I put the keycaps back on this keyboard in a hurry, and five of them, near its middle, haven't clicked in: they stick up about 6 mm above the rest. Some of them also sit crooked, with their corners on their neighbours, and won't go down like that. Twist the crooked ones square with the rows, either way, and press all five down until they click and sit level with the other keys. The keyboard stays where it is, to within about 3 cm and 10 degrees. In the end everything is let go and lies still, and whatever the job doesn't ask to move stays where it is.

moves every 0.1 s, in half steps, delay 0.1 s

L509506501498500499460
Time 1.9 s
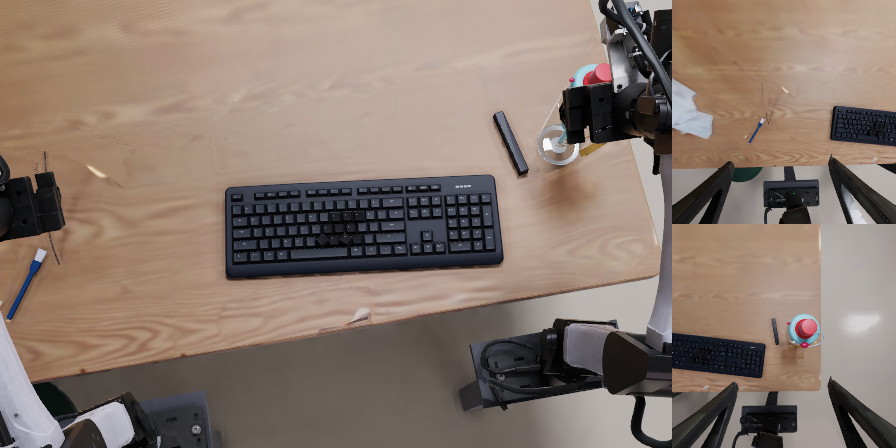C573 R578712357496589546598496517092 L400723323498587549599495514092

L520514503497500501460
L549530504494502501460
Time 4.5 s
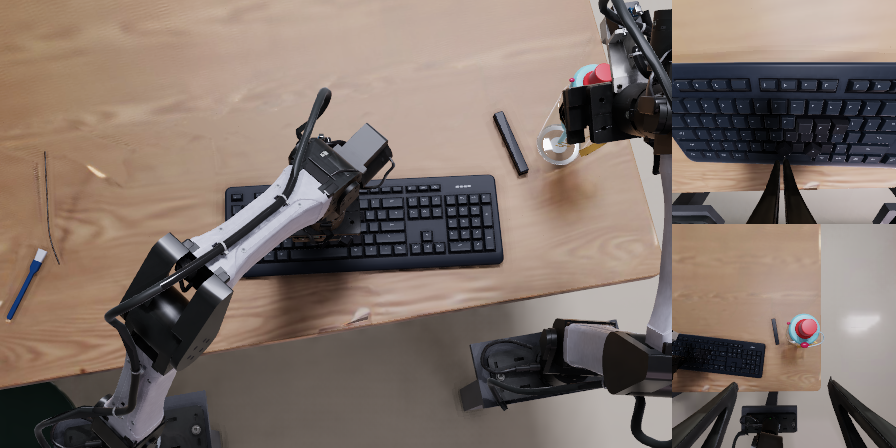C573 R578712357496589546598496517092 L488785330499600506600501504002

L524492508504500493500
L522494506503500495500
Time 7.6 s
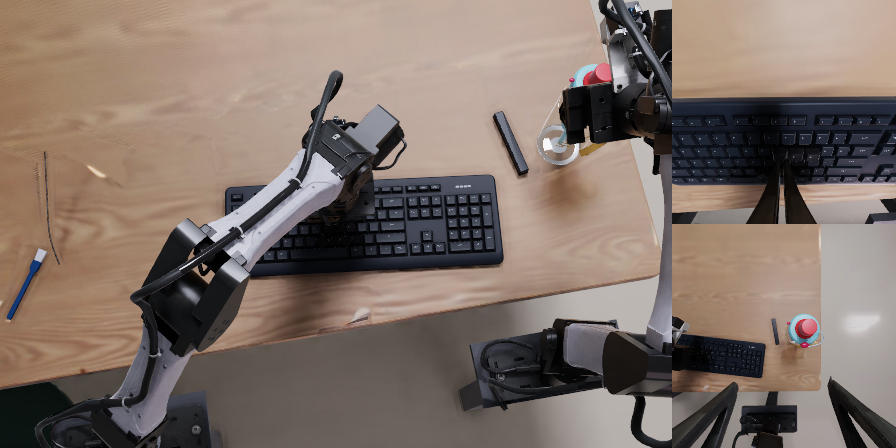C573 R578712357496589546598496517092 L494787338502600508600498503002

L498504496
L498504496
L498502496
L498502496
hold
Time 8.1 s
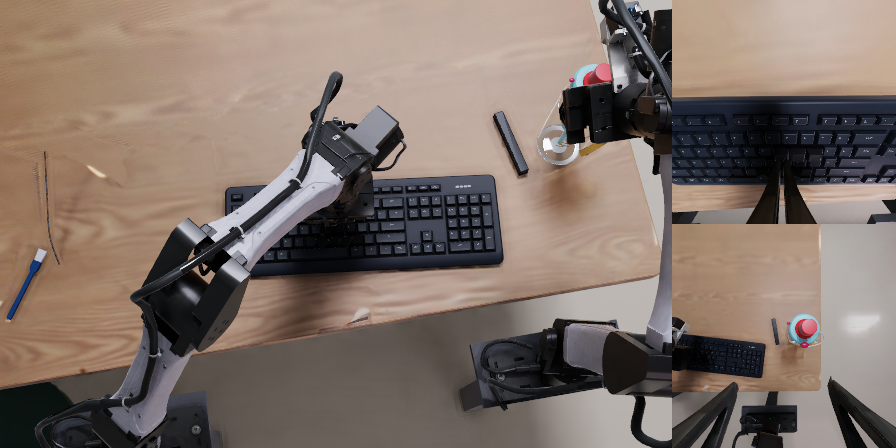C573 R578712357496589546598496517092 L494788338502600508600498503002

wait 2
L500506500497498501500
L498512499
L498524496495500504500
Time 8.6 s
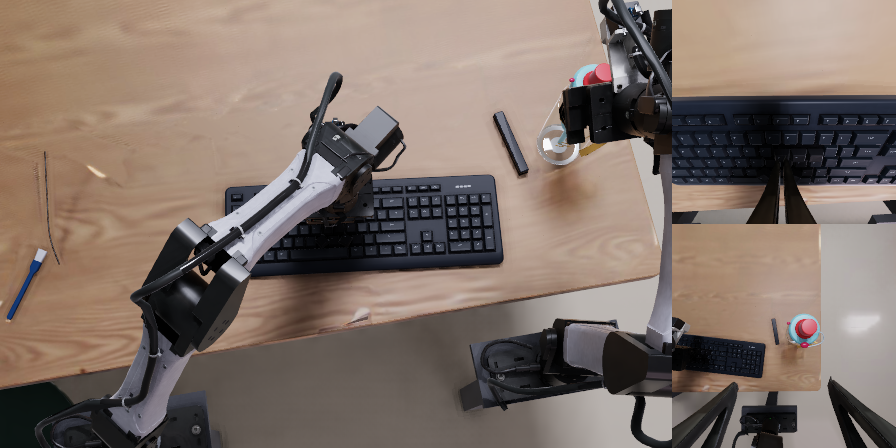C573 R578712357496589546598496517092 L494788338502600507600498503002

L496530495494500506500
L494538494493498507500
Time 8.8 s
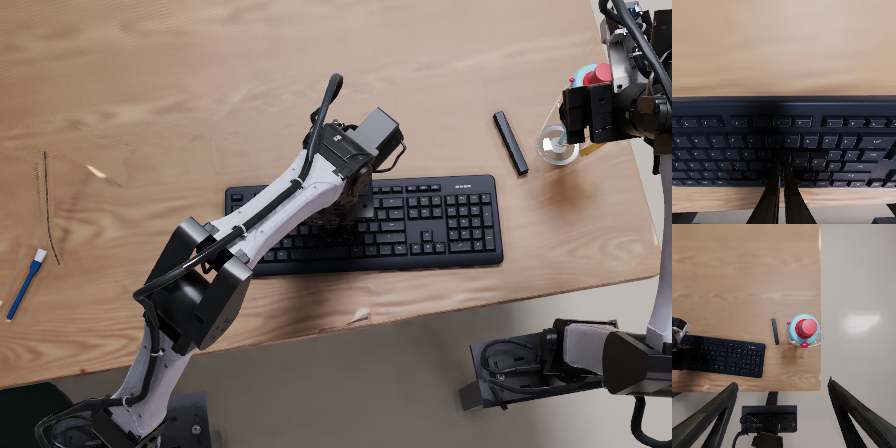C573 R578712357496589546598496517092 L494789338501600506600499503002

L493542493490498508500
L493544493490498508500
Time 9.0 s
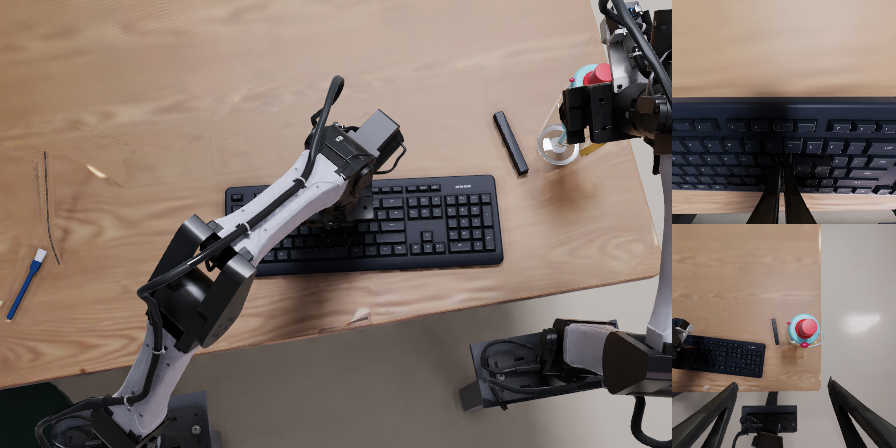C573 R578712357496589546598496517092 L493791337500600505600500503002

L492552490489500510500
L497514498496500502500
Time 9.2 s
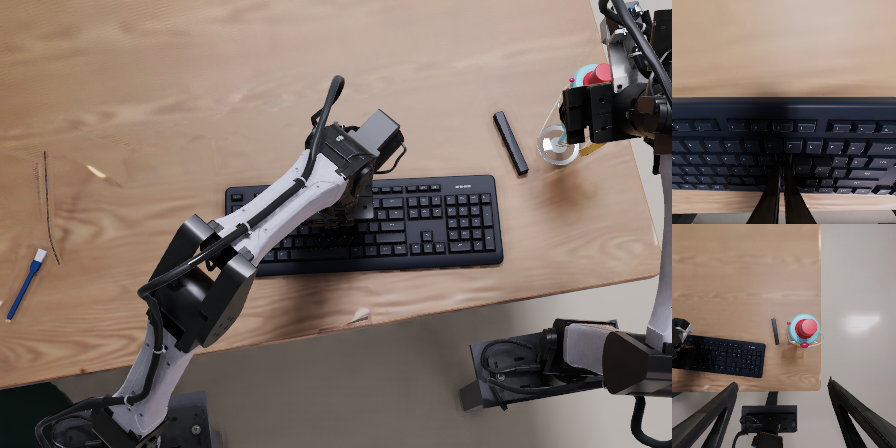C573 R578712357496589546598496517092 L493791337500600505600500503002

L504474505505498496500
L506448506511498490500
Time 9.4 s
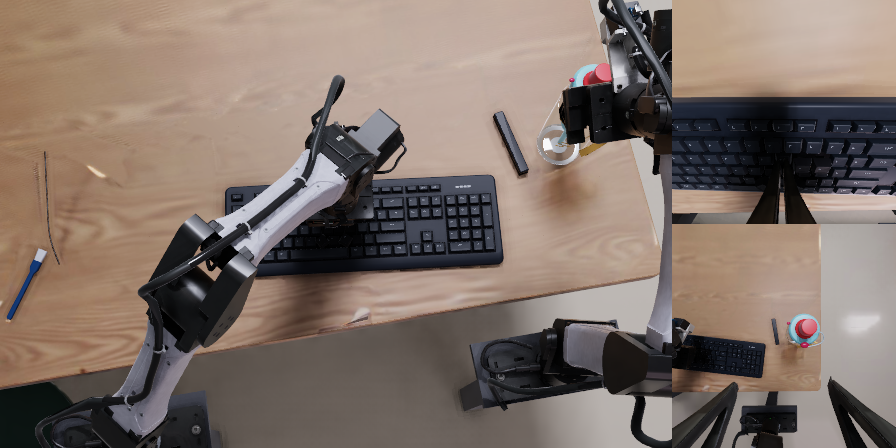C573 R578712357496589546598496517092 L493791337500600505600500503002

L510424511516500486500
L506428506510498492500
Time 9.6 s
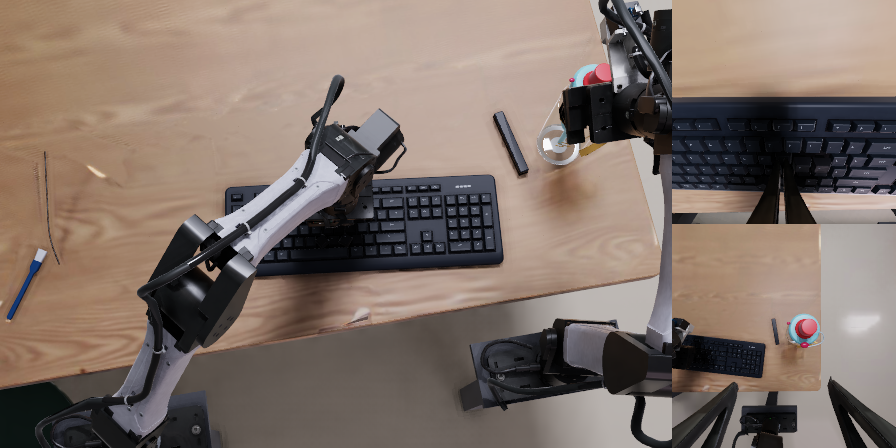C573 R578712357496589546598496517092 L493790337500600505600500503002

L505434503504498498500
L514452504
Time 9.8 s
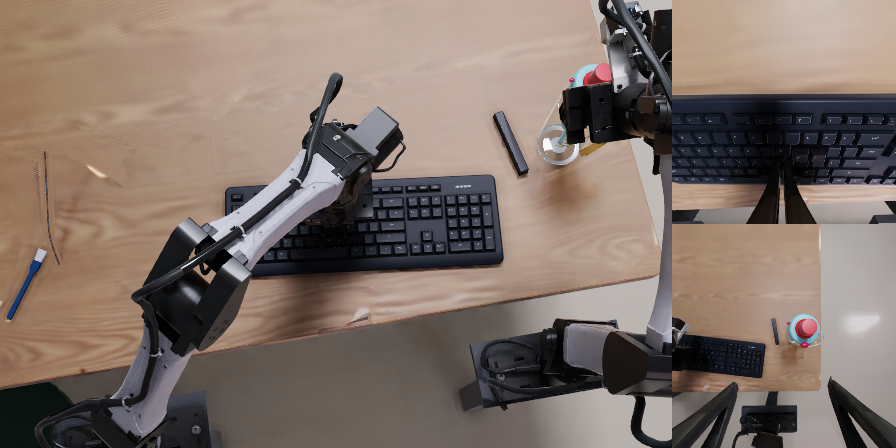C573 R578712357496589546598496517092 L493787337500600506600500503002

L530466512507498493500
L531486510506498494500
